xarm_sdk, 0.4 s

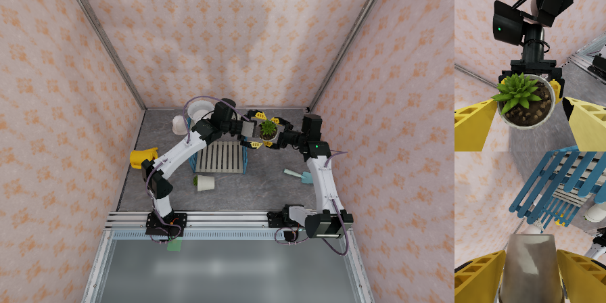R 308 -179 334, 53 76 -36, -78 27 -57, 75. L 280 -140 379, 1 -96 -27, -80 15 -58, 93. Camera -160 -4 985, 50 0 -87, 0 -100 -1
right.set_servo_cartesian([308.2, -179.4, 334.4, -122.4, 47.5, -60.1])
right.set_gripper_position(686)
left.set_servo_cartesian([280.0, -140.3, 379.3, -114.6, -50.4, -159.8])
left.set_gripper_position(846)

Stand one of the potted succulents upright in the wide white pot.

right.set_servo_cartesian([308.3, -179.4, 334.5, -122.4, 47.5, -60.1])
right.set_gripper_position(586)
left.set_servo_cartesian([284.3, -158.6, 376.1, -115.4, -51.5, -158.0])
left.set_gripper_position(850)
